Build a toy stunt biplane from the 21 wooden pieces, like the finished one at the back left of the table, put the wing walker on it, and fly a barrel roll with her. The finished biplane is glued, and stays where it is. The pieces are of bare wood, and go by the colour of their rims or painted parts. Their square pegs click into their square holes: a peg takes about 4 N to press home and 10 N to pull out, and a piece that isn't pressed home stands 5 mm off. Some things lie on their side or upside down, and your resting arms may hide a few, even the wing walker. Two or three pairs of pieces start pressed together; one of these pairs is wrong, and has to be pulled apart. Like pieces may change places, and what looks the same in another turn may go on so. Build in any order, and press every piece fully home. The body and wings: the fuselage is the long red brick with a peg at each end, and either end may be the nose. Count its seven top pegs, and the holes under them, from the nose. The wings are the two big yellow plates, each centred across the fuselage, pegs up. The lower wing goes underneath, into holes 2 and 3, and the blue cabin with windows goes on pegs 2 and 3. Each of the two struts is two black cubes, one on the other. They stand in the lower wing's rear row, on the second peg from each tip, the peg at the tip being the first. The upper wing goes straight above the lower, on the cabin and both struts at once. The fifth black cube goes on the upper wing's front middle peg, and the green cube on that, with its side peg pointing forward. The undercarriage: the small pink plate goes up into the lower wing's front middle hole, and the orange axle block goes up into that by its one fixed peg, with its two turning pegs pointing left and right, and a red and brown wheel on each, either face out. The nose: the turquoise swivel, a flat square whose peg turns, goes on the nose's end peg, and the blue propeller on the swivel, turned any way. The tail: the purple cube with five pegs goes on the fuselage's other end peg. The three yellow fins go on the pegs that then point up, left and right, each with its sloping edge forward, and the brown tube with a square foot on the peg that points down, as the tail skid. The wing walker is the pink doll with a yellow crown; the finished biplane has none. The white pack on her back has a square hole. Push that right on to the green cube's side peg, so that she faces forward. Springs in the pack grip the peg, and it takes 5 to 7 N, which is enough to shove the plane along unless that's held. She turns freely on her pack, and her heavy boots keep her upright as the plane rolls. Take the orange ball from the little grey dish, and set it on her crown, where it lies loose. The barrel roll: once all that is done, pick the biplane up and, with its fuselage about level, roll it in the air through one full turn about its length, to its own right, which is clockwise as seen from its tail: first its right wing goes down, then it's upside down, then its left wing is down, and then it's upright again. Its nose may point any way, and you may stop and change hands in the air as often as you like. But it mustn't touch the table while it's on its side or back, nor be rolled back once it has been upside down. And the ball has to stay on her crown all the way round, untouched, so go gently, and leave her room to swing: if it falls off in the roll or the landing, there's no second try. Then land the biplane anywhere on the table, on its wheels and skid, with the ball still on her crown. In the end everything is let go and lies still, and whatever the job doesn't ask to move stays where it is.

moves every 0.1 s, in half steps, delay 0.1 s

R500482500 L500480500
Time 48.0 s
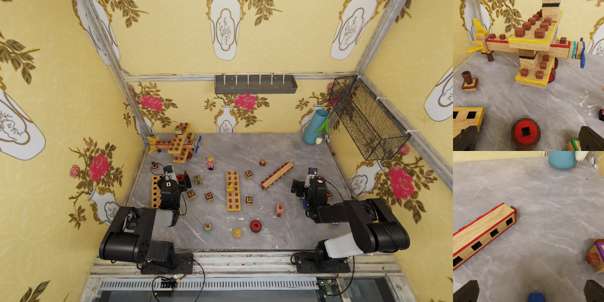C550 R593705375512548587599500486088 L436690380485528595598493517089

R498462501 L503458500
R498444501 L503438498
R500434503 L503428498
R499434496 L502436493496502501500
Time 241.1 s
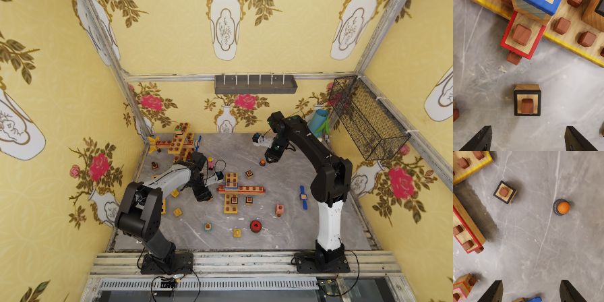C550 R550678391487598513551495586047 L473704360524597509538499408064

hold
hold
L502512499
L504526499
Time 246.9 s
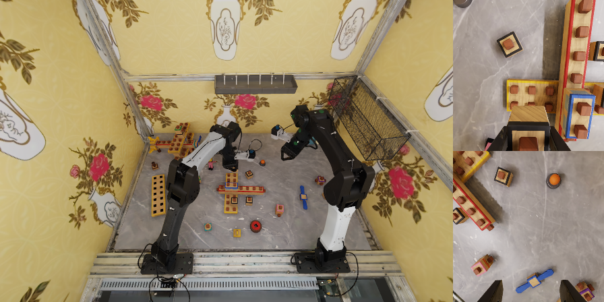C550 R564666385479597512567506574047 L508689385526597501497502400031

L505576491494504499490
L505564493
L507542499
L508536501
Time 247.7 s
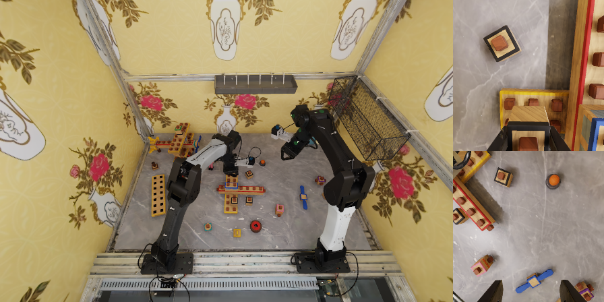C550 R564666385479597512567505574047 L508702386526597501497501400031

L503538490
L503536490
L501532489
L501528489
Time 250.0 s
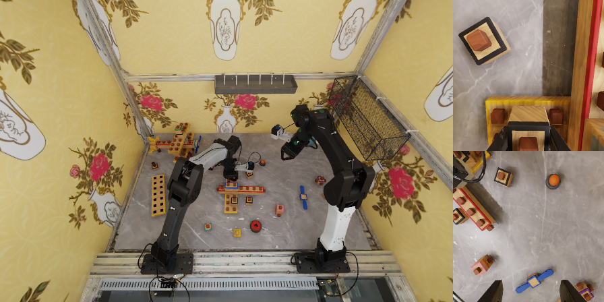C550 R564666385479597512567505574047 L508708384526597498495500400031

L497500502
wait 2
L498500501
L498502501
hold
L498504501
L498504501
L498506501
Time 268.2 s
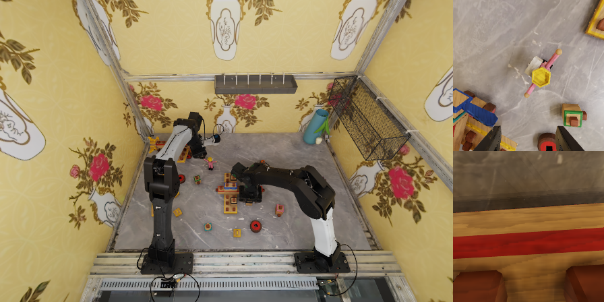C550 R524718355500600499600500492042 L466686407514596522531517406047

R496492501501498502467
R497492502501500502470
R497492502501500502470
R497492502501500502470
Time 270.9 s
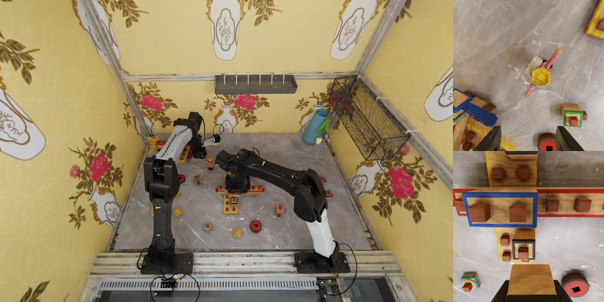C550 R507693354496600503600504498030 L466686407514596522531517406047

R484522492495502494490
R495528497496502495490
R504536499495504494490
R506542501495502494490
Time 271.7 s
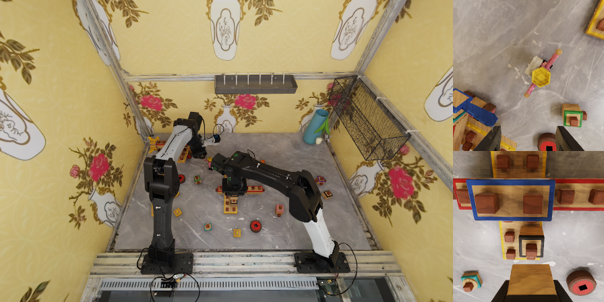C550 R505696352498600501600502499031 L466686407514596522531517406047

R502538503
R501530504
R502530503
R502530503
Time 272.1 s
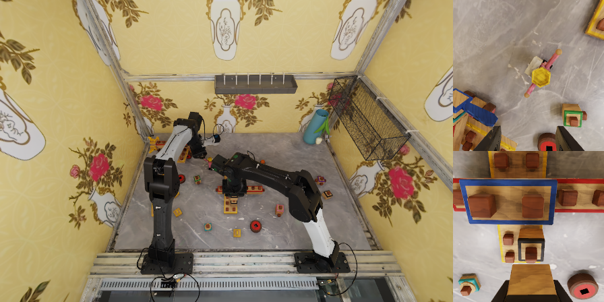C550 R505697352498600501600502499031 L466686407514596522531517406047

R504530502496502495490
R503528500
R503522500
R503512500
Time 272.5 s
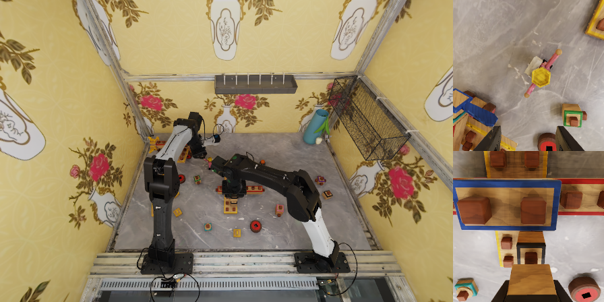C550 R505701352500600500600500499031 L466686407514596522531517406047

hold
hold
hold
hold
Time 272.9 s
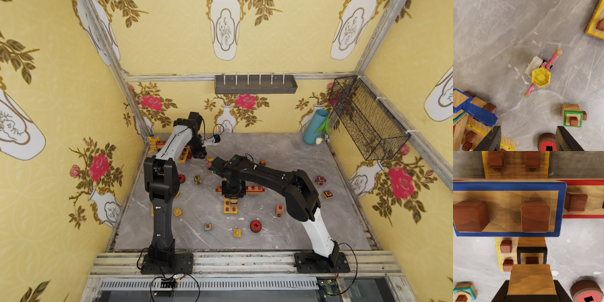C550 R505701352500600500600500499031 L466686407514596522531517406047

R501502502
R503506500
R503508500
R503508500
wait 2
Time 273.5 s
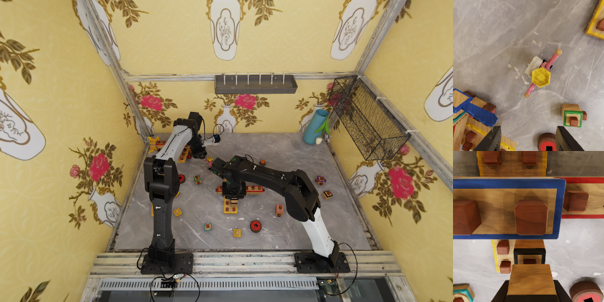C550 R505702352500600500600500499031 L466686407514596522531517406047

hold
hold
R501500502
hold
hold
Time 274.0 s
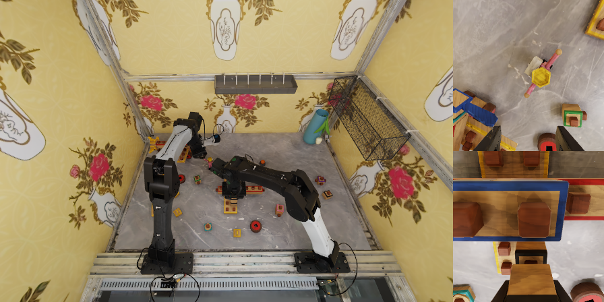C550 R505703352500600500600500499031 L466686407514596522531517406047

R500500503
hold
R498502501
R500504500
R500504500
R499506498
R500504500
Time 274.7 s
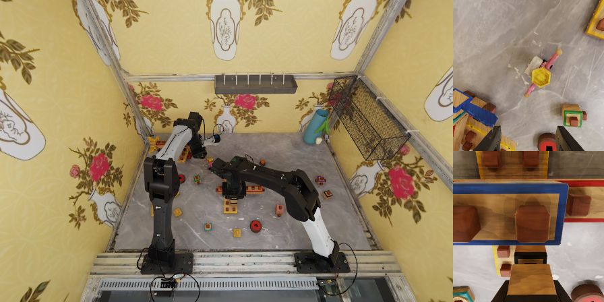C550 R505703352500600500600500498031 L466686407514596522531517406047

R500504500
R500504500
hold
hold
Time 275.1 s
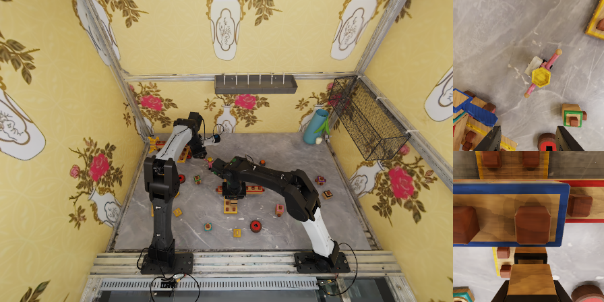C550 R505704352500600500600500498031 L466686407514596522531517406047

R506526495498500494490
R514550489494500489490
R513548487495500491490
R516550485493500488490
R521556481490500485490
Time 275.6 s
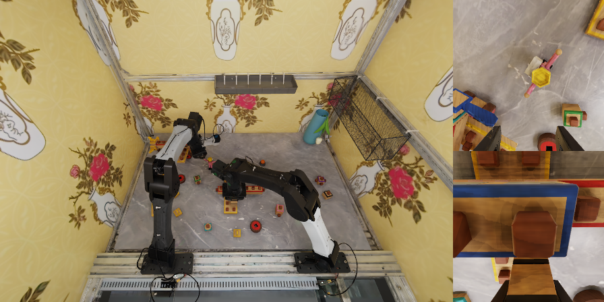C550 R505706352499600500600501498031 L466686407514596522531517406047

R521554481490500485490
R519550482490500485490
R511528491495500491490
R502506499500500497490
R498500501502500499490
R494492502503500500490
R496494501
R497496502
R497496502
R497496502
R498496501
R497496500
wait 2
R500496503
R500496503
R500498503
R500498503
R501498504
R501498502
R501498502
R501498502500500500517
R500500500500500500517
R500500500500500500516
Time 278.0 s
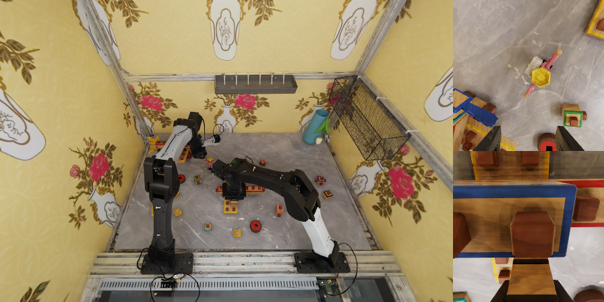C550 R506706353500600501600500498046 L466686407514596522531517406047

R496500495
R495480494
R493460495
R502434503499500506500
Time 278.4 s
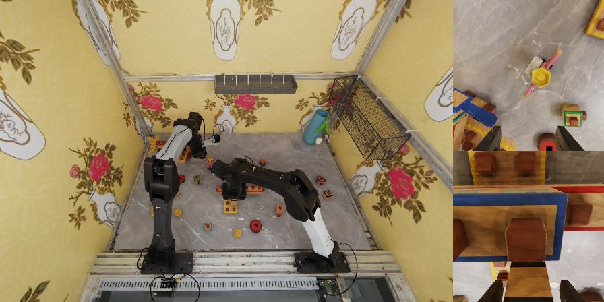C550 R506705353500600502600500498047 L466686407514596522531517406047

R513418507499502506500
R541420511498504504500 L527504499499498498517
R561420516498506504500 L554508501499498496517
R572422520499504506500 L574512500498496494509
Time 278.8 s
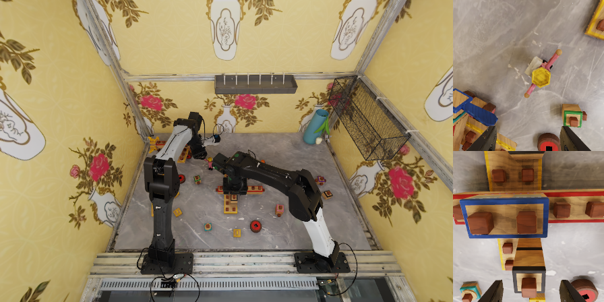C550 R508694356498600504600502494047 L468686407515596522531517406063

R551444510 L563512499496496495500
R551452503498498504500 L562514497495494494500
R554458501498498504500 L562514494495490494500
R565450505499500506500 L573518493495488494500
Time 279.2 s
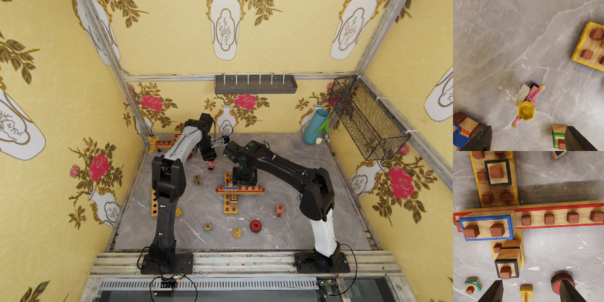C550 R516686360495600507599505491047 L479688406517596520531515406064

R552456505499500506500 L558514493495490494500
R554454503501500507500 L565516489495492494500
R556456497499500506500 L565516489495490494500
R567452495499500506500 L575516489495490494500
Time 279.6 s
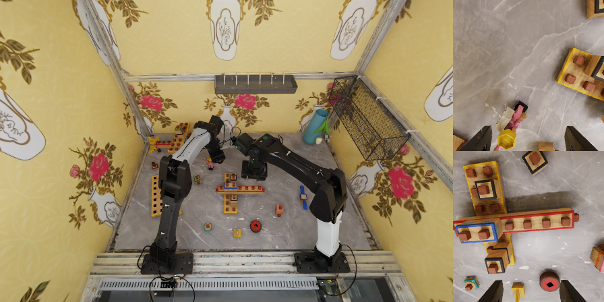C550 R525679363493599511599508488047 L489691404519597518533511406064

R552460495499500506500 L558514493496490495500
R552462492501500507500 L563516486496492495500
R553466486501498507500 L566518481493490495500
R561462487501498507500 L576520480495488494500
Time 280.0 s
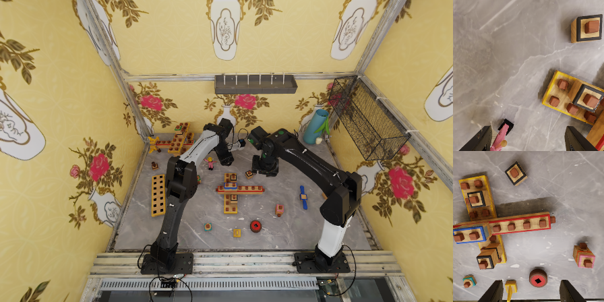C550 R536671364492599514598510484047 L500693401520597516536508407064

R557460488501500507500 L584522477495488494500
R546466487501498507500 L586526470492490493500
R534478481499496506500 L584522474495490494500
R519490482497494505500 L556516487496490495500
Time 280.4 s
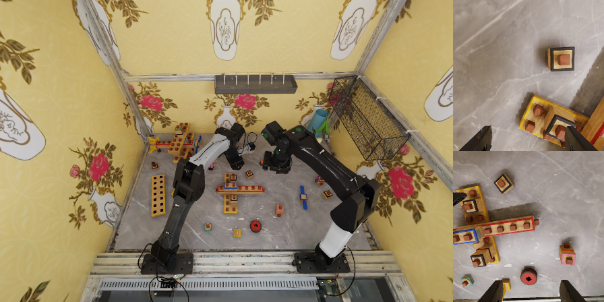C550 R545665364491598519597512481047 L514697396522597513539504408064

R516490485497496505500 L544514485496490495500
R513490487497496505500 L538514487498490497500
R514490486497496505500 L541514488498490497500
R512490486497496505500 L540516489498492497500
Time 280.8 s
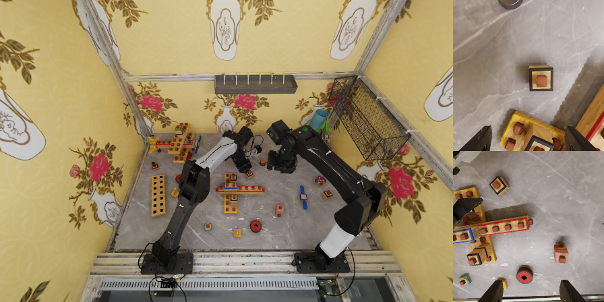C550 R548664364491598519597513481047 L519699393523597511541501409064

R507494487497494505500 L534512491500494497500
R502496486497494505500 L523514497
R499500488497494505500 L514516504
R496500488497494505500 L508522507
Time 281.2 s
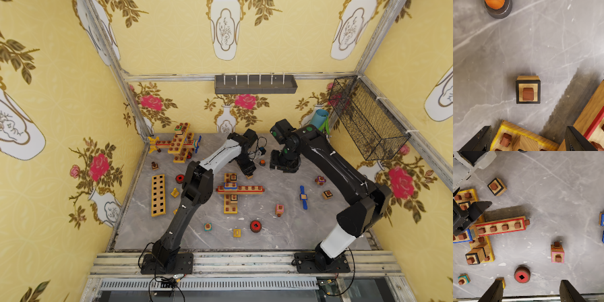C550 R550662363491598520597513481047 L524700391524596511543500410064

R494500489497496505500 L507530505
R494498492497496505500 L504534502
R494498492498496507500 L507534502
R494498492497496505500 L506532501
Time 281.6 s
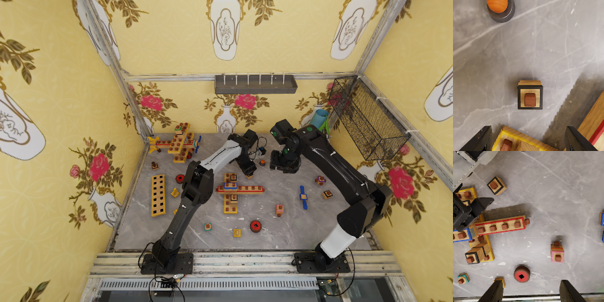C550 R550662363491598520597513481047 L525702392524596512543500410064

R496498495 L506526501
L503520498
L503518498
L502516499
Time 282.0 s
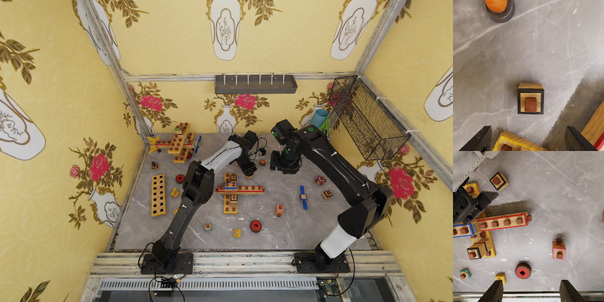C550 R550662362488598518597515483047 L525703392525596512544500410064

L500516497
L500514497
L499510498
L500504503
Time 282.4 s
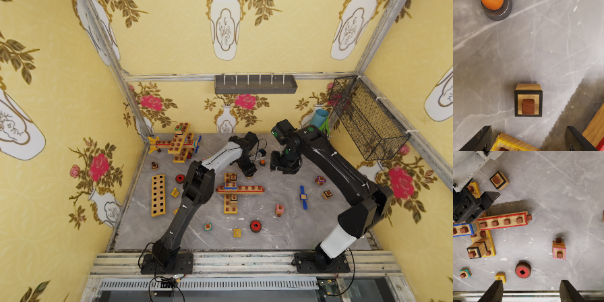C550 R550662362488598518597515483047 L526705392524596511544500410064

hold
hold
hold
L500496503
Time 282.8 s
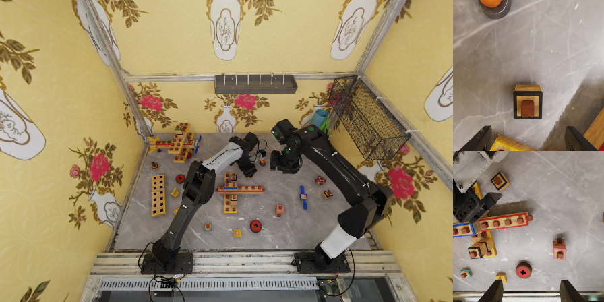C550 R549662362488598518597515483047 L525706392524597511544500410064

L500496503
L500496503
L501496502
L501496502
L501496502
L505508503
L511518507
L512534506
L511542504497500500500
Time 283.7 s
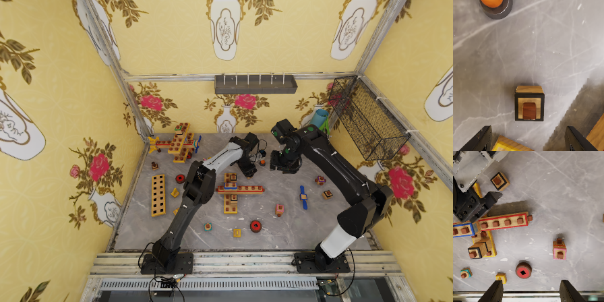C550 R549662362488598518597515483047 L526708393523596512544500410064

L508536501
L507534499
L509530498
L509526498
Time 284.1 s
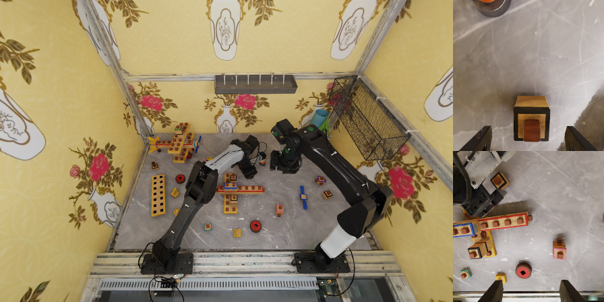C550 R549662362488598518597515483047 L527713393523597511544500410064

L509524498
L506522495
L505524493
L505526493
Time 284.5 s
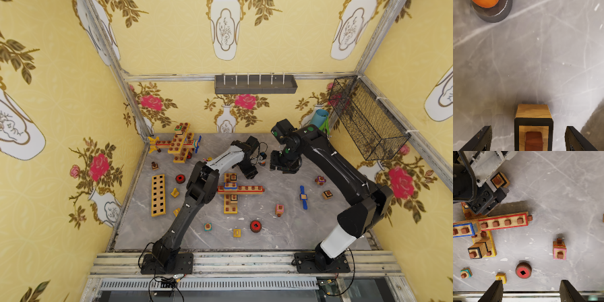C550 R549662362488598518597515483047 L528714394524596512544500410064

L505518493
L503510495
L503504495500502500486
L502498496500500500486
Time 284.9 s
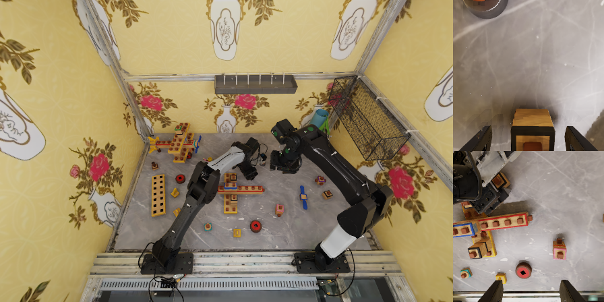C550 R549662362488598518597515483047 L528717394523597511544500410058

L503498495500500500460
L502498496500500500460
L502500496500502500466
L502498496500502500470
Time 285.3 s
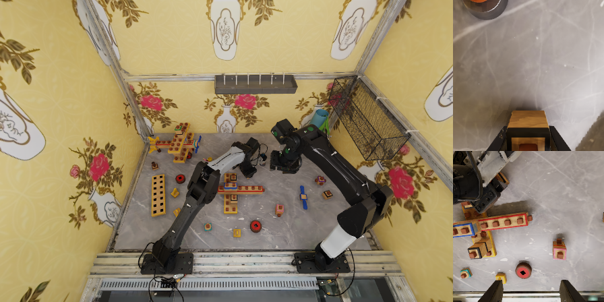C550 R549662362488598518597515483047 L528717394523597512544500410031

L502498496500502500470
L500500497500500500470
hold
hold
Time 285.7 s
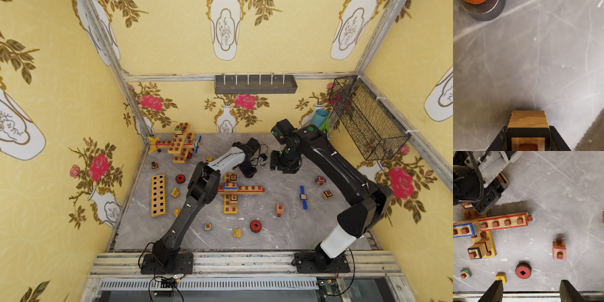C550 R549662362488598518597515483047 L529717394523597511544500410031

hold
L500478500
L501458502
L489426499500508500490
L477402500503514500490
L448392485500530503490
L428378473498542504490
